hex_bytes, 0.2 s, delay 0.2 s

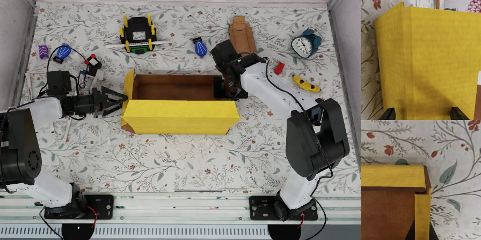R 156 822 357, 1 99 15, 100 -1 -1, 8. L -176 792 324, 91 32 24, 34 -94 -2, 54. Camera 867, 1 95 31, 100 -1 0

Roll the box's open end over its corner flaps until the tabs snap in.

800800800800800800FFF7D18278A79977FF891521
